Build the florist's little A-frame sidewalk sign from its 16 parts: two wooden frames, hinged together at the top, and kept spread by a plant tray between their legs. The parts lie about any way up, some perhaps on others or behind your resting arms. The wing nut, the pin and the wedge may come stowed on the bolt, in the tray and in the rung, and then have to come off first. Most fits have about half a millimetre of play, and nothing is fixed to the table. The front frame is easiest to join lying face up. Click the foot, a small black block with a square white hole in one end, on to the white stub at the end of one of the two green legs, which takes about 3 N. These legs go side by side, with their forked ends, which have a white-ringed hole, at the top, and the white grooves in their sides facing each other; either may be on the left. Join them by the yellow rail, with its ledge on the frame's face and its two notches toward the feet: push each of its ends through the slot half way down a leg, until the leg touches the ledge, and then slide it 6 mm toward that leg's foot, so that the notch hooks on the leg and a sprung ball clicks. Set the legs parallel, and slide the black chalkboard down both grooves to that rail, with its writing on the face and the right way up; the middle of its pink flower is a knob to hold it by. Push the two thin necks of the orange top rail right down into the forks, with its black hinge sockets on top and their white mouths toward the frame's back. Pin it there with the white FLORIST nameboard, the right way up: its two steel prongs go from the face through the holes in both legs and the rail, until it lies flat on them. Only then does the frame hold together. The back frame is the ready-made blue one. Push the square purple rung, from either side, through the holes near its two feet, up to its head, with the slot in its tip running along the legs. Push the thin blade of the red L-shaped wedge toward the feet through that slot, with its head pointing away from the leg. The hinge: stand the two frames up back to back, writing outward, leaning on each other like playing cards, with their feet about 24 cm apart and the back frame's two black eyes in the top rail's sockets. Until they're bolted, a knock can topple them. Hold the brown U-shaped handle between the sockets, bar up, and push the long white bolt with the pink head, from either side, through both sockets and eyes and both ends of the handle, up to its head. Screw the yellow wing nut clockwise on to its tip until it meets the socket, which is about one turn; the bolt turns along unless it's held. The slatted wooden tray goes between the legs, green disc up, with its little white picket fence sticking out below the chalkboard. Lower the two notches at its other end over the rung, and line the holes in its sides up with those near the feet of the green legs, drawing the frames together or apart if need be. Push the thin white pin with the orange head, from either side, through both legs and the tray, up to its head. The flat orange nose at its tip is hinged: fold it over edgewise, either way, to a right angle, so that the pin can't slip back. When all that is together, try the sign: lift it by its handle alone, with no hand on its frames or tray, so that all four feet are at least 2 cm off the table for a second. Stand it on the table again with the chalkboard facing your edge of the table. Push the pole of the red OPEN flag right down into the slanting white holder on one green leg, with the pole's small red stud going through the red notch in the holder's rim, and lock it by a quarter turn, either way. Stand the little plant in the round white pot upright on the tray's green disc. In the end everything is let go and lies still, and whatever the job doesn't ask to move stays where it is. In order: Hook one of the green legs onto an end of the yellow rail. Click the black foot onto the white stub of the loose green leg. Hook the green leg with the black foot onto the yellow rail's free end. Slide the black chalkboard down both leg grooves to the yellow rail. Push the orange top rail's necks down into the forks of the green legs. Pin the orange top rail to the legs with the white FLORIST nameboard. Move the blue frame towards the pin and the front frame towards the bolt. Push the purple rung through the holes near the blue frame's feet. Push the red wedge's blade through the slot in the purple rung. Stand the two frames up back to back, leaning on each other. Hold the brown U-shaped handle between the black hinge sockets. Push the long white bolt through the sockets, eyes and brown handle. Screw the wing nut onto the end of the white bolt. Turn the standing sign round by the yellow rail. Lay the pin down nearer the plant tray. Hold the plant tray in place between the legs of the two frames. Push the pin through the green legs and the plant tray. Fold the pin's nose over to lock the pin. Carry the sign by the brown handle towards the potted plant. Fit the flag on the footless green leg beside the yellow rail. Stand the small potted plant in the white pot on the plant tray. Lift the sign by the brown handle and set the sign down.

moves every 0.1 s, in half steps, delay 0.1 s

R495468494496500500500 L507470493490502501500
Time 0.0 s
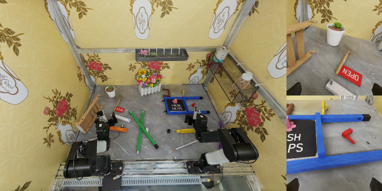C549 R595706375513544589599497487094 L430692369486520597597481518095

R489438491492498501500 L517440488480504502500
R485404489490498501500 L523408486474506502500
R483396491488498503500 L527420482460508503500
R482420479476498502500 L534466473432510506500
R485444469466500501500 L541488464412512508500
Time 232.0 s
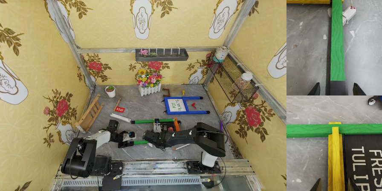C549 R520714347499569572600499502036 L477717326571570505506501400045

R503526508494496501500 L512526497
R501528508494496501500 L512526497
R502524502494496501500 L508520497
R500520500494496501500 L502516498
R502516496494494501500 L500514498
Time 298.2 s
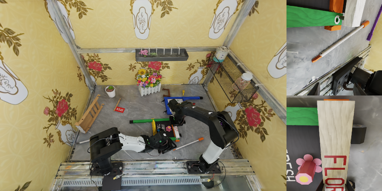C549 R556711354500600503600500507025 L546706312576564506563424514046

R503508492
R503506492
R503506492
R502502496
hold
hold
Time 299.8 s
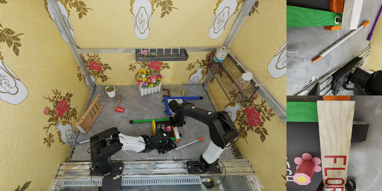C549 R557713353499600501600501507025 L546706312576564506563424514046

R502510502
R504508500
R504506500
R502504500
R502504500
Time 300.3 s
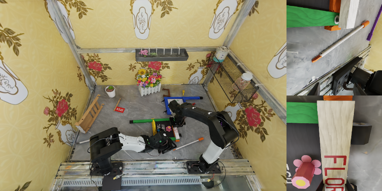C549 R556714353498600502600502507025 L546706312576564506563424514046

R504502500
R504502500
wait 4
R505524494496502496490
R507546487491502493490
R507542487491502493490
R505530490494502495490
R502512498498502496490
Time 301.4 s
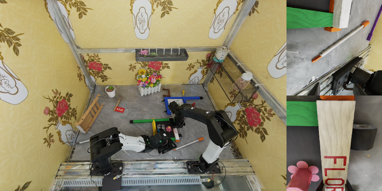C549 R557717352499600500600501506025 L546706312576564506563424514046

R498502504502502498490
R498504504
R498504502
R498504502
R498504502
R500504502
R500504504
R500504502
R498504502
R498504502
R500504504
R502504504
R502504504
R502504502
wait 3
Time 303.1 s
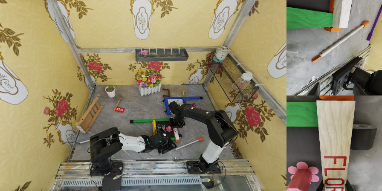C549 R557717353499600500600501505024 L546706312576564506563424514046

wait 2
R504510496498498498490
R505518492496498496490
R507522487494498495490
R511528483492498495490
R511528483492498495490
R511528483492498495490
R507522487494498495490
R505518492496498496490
R504510498498498498490
R500504502500498500490
R500504502
R500506500
R500506500
R500506500
R500506500
R500506500
R500504500
R500506500
R500506500
R500504500
R500506500
R500506500
R500506500
R500504500500498500522
R500504500500498500522
R500504500500498498519
R498496498
R496490500
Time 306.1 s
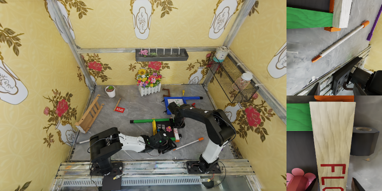C549 R558719353501600500600499504045 L546706312576564506563424514046

R496488500
R496466500
R496446500
R496428502
R494420503
R498442498
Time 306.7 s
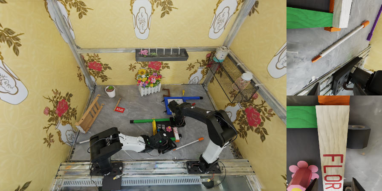C549 R557714354501600501600499504045 L546706312576564506563424514046

R501466492
R501482490
R499484494
R498484498
R496484500
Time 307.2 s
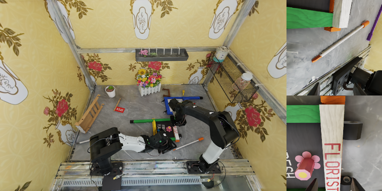C549 R558710353501600500600499504045 L546706312576564506563424514046

R494488503
R496492502
R496498500
hold
hold
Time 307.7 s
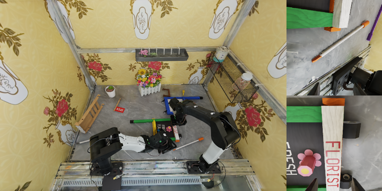C549 R558708353501600501600499504045 L546706312576564506563424514046

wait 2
R498478500 L485502537514492521500
R498456500 L470504573526484542500
R504442518502500504500 L443504605540478569500
R509440529 L409518626546474590500
R526464564505502506500 L367546628548476610494
R542488595506502505500 L336564621545480625494
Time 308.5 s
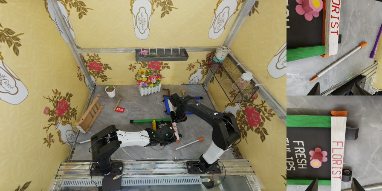C549 R556698358497600505600503506045 L546700327560576526577437508045

R554518610506502503500 L322564602539488625492
R556536614506498503500 L325550589537492621495
R563540619510496503500 L364530556524498590500
R572536632518496504500 L404514530515500561500
R586534639522496504495 L437504514507500538500
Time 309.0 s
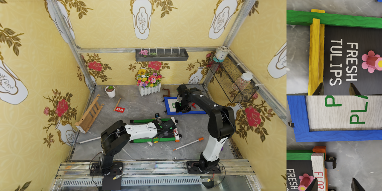C549 R566698375495599510600505502045 L526708344510588547599485506036

R594538636522496504495 L455500510504500524500
R595540622520494502500 L464500507504498518500
R592540610520494500500 L468502507501498516500
R559532573514494499500 L472502506501498512500
R526524544510494499500 L482502504501498508500
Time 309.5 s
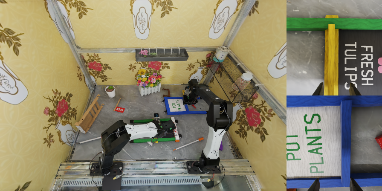C549 R587703400494597523600506501041 L520708345499587550600498505036

R506520524504494502500 L490502503
R498520518
R497520516
R497522514
R499520510
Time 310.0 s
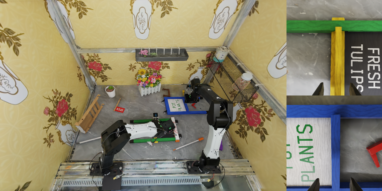C549 R590703403493596526600506504041 L518708345496587550600501506036

R501514506
R500504504
hold
hold
hold
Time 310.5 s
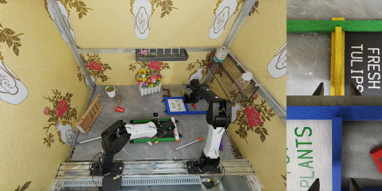C549 R589706405492596526600507505041 L518708345496587550600501506036

hold
R502514504 L503514506
R503528510 L503526514
R503528510 L503526514
R501534510 L501530514
R501530508 L501528512
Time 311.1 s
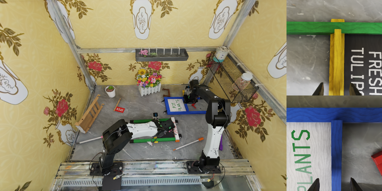C549 R589709406492596526600507505041 L519710347496586550600501507036

R501530508 L501530510
R501528506 L501528510
R500526502 L501524506
R500526500 L503520506
R500528498 L503522506
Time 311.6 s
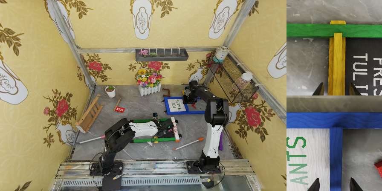C549 R589712408492596527600507505041 L519714350496586551600501507036

R500530498 L501524506
R500530496 L500524504
R501524492 L500518500
R501520490 L500512496
R501516488 L500510496
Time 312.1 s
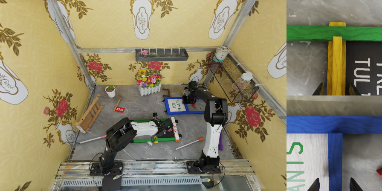C549 R589714410492596527600507505041 L519716352496586551600501507036

R501518488494500499500 L499510494
R501518486494500499500 L500506496
R501516488 L500504498
R501512490
R502504496
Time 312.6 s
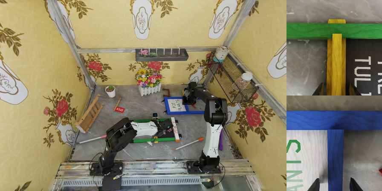C549 R589716408492596526600507505041 L519717351497587550600501506036

hold
hold
hold
R502500500500502500460 L500500500500502500464
R502500500500500500460 L500500500500502500464
R500500500500500500482 L500500500500500500485
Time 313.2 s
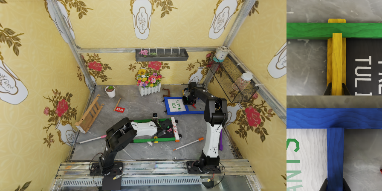C549 R589717408492596525600507505018 L519718351497587550600501506015

R500500500500502500487 L500500500500500500491
R498500500500502500487 L500500500500500500491
R500500500500502500487 L500500500500500500491
R500476500 L500476500
R500454498 L500454500
R500438498 L500438500
R500422502 L502422502
R499426510506500501490 L502426504
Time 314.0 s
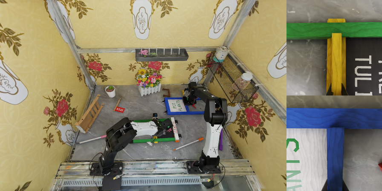C549 R590715406493597521600506504014 L518717350495588548600503505010

R498434518510500503490 L506430505505500494491
R496446518512500503490 L508440505505500494491
R495452516512500503490 L511444509507500491491
R496452520512500503490 L515444511509500489491
R496452520514500503490 L517444511509500489491
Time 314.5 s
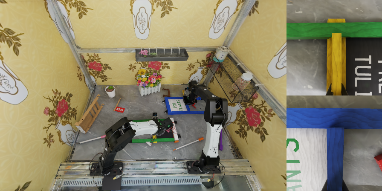C549 R590713405494598519600505504014 L516715349493588546600506505010

R496454520514500503490 L515448511509500489491
R495462516512500503490 L515460511507500491491
R497466514510500503490 L515474511507498491491
R495468512510500503490 L511486509505498494491
R495474508508500503490 L507496507
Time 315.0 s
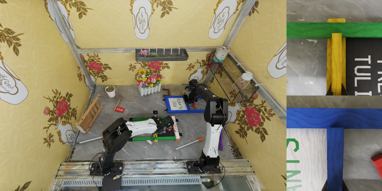C549 R590710407494597522600505504014 L518708350496588548600503504010

R496486504 L505498506
L505498506
R498508502 L505498506
R498510502 L503498506
R500510502 L502500504
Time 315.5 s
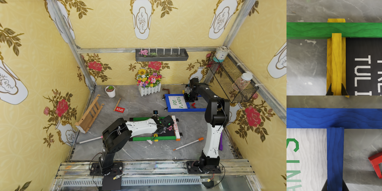C549 R590706408493597525600506505014 L518708350496587548600502504010

R500510500
R500510500
R500510498
R500510498
R500510496
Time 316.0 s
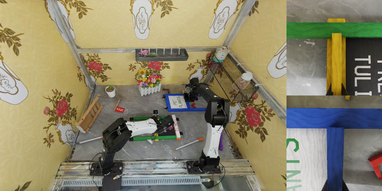C549 R590706408492596526600507505014 L519708351497587549600501505010

R500510496
R500508498
R500510496
R500508496
R501486466496524500490 L466494497
R500462434494550501490 L435484496
R502440405494570501490 L399478493
R501410398500580496490 L387474492
R492416410506586495490 L382494500
R485442417504590496490 L380516506496508500491
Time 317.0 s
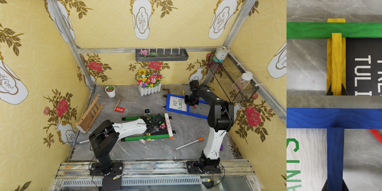C549 R588701395498597523596508474014 L502703351495586551600500509010

R458502429498598496490 L403544516494510501491
R435546439494606497490 L428558524494512501491
R423572450495606494490 L470560525496514496491
R424582460499604492490 L492556521497516494491
R456578476501586488490 L511536515499516492491
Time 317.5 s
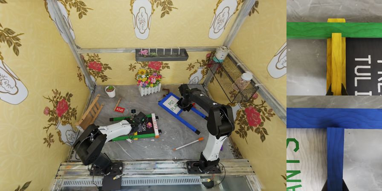C549 R573703383508598518569508428014 L480710354492587549599503511010

R485568485505568486490 L521526508499514492491
R512538497507544483490 L522520504497512494491
R524514504509528483490 L518520498494508497491
R529502508506516481490 L514522495494508499491
R529502506504508482490 L513524493492508499491
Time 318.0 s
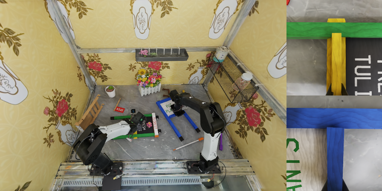C549 R565712380513598513543507410014 L480711356496585552600500508010

R528502502502504482490 L512522495494506499491
R528502502502502482490 L508516495494504499491
R526504500503502484490 L504508496
R522504500501502486490 L502502498
R518504498499500490490
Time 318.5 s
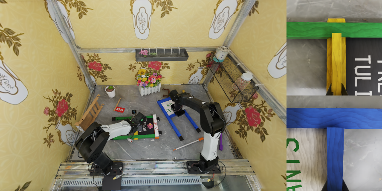C549 R567712380517597515540507409014 L482714355498587549600500505010

R510502497499500492490
R506500497
R502498496
R502500496
R500500496
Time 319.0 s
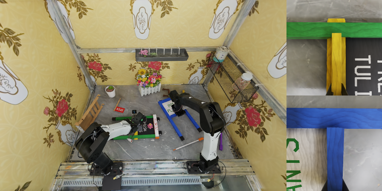C549 R568713381521596515540506409014 L482714355498587549600499505010

hold
R500506498 L498506500
R498512498 L498512500
R498514498 L500516500
R498518500 L500518500
R496518504 L500518502
R495518506 L502514504
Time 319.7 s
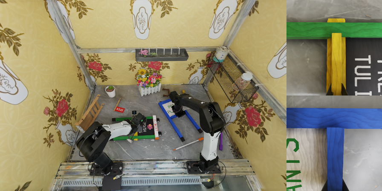C549 R569715379522597513540503409014 L481716355497588548600500505010

R495512508 L502510504
R495510506 L500506502
R496508504 L498506498
R496506502 L498506498
R496506502 L498504498
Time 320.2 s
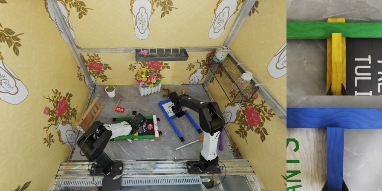C549 R569716380522597514540504409014 L482717356498587549600499505010

R496506502 L498504498
R496506502 L498504498
R498504500 L498504498
L498502498
hold
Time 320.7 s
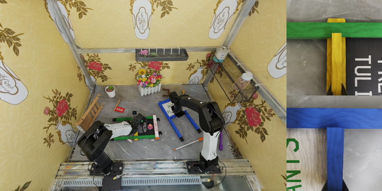C549 R568716380521596515540505409014 L482717356498587549600499505010

hold
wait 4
R500502498498500502522 L498502498500500502522
R498502498498500502522 L498502498500500502522
R498502498498500502518 L498502498500500502518
L495504494
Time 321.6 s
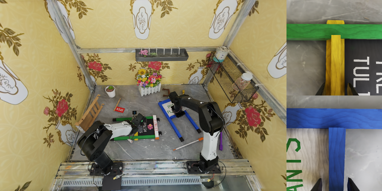C549 R568716381521596516540506409035 L482717356499587550600498505031

L495504494
L495504494
R495484494 L497490484
R491468493 L496474476
R489454491 L495462470
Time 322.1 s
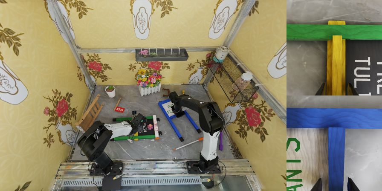C549 R568716381521596516540506409035 L482717356498586550600499506031

R485442491 L497450470
R485434489 L497448470
R485426487 L497448470
R489434491 L500460480
R493448493 L499474488
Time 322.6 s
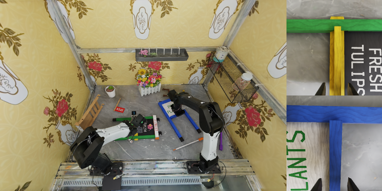C549 R566710380522597513541503409035 L482709351498587550600499505031

R497466492 L497486494
R497474494 L498490496
R496474496 L502488498
R496474498504500504500 L502488500
R494474501506500503500 L504488502
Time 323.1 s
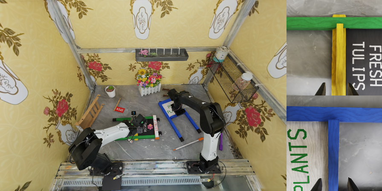C549 R566708379522597513540503409035 L481708349497587549600501506031

R494480501 L504490502
R496490502 L502494502
hold
hold
hold
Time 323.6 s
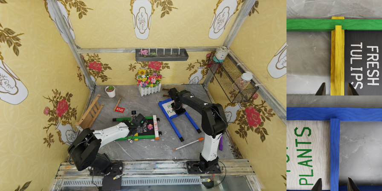C549 R566704379521597515540506409035 L482707350497587549600500506031

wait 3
R500480500
R498458498
R504448482491498507500
R513452461481496512500
R528476425466494527500
R538496402457490538500
